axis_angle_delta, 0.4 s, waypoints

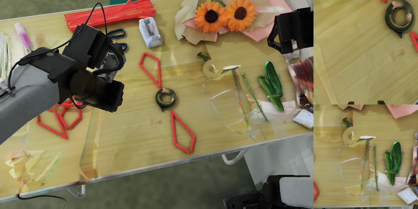R 280 -358 308, 47 -2 -88, -1 -100 1, 92. L 314 15 127, 18 -36 -91, -56 -80 21, 23. Camera -4 1 703, 44 -13 -89, -23 -97 3

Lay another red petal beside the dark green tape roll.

right rotation: 0.03 -0.99 -0.12 0.1
left position: 5.9 12.1 -0.6; rotation: -0.21 -0.47 -0.86 33.4; gripper: 2.3
